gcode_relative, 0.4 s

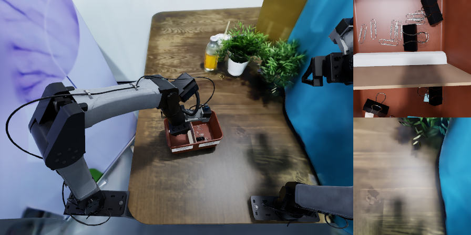R 277 -356 322, 49 0 -87, 0 -100 0, 90. L 243 11 92, 0 -27 -96, -98 -19 6, 10. Camera -73 4 667, 55 5 -84, 3 -100 -4

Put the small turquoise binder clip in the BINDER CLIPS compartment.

T1 G91 G1 X0.0 Y0.0 Z0.0 A0.0 B0.0 C0.0 S90.6
T2 G91 G1 X-2.3 Y-0.9 Z-43.3 A0.6 B0.7 C-0.1 S6.1
